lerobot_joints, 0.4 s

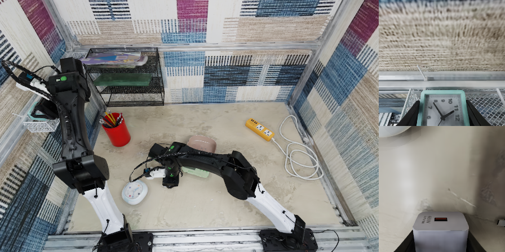R joints 60 144 125 -63 -5 -30, 248 151 16, -1 16 -99, 100 0 -1, 50. L joints 15 112 137 -83 -63 -54, 343 555 405, 0 92 -39, 100 0 -1, 55. Camera -140 62 875, 64 -1 -77, -3 -100 -1
{"right_j1.pos": 60.2, "right_j2.pos": 144.3, "right_j3.pos": 124.7, "right_j4.pos": -62.8, "right_j5.pos": -4.6, "right_j6.pos": -29.9, "right_grip.pos": 55, "left_j1.pos": 15.3, "left_j2.pos": 111.6, "left_j3.pos": 137.5, "left_j4.pos": -82.7, "left_j5.pos": -62.6, "left_j6.pos": -53.7, "left_grip.pos": 60}

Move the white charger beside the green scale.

{"right_j1.pos": 60.2, "right_j2.pos": 144.1, "right_j3.pos": 125.1, "right_j4.pos": -63.3, "right_j5.pos": -4.6, "right_j6.pos": -29.9, "right_grip.pos": 74, "left_j1.pos": 15.3, "left_j2.pos": 111.3, "left_j3.pos": 136.8, "left_j4.pos": -82.5, "left_j5.pos": -62.7, "left_j6.pos": -53.7, "left_grip.pos": 71}
